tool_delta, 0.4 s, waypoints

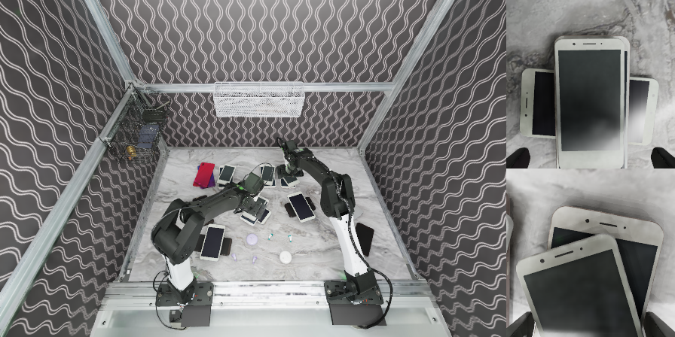R 181 876 647, -3 95 30, 99 0 13, 80. L -5 827 438, 19 93 31, 86 0 -51, 89. Camera 900, 0 78 62, 100 0 0

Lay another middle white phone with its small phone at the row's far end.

R510502489500504501459 L500500500500500500501
